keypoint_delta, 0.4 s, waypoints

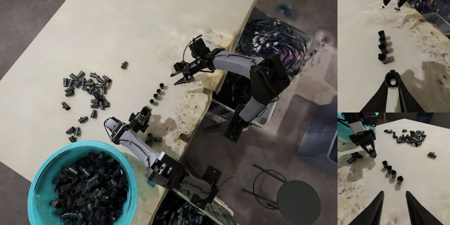R 32 738 306, -80 51 -32, -36 1 93, 46. L -108 792 133, 47 60 65, 78 6 -62, 21. Camera 848, 0 98 18, 100 0 0

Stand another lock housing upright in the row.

R500499500501501497497500505 L487549519499456535513460517
